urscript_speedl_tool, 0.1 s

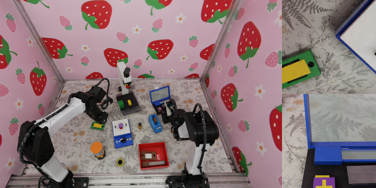R 149 838 559, -37 35 86, 92 1 39, 41. L -229 760 444, 10 98 15, 82 0 -57, 42. Camera 884, 0 77 64, 100 1 0

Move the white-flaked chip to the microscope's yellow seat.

speedl(in_tool([-0.001, 0.006, -0.024, 0.00, 0.00, 0.00]), a=5) # right
rq_move(142) # right
speedl(in_tool([0.000, 0.000, 0.000, 0.00, 0.00, 0.00]), a=5) # left
rq_move(143) # left
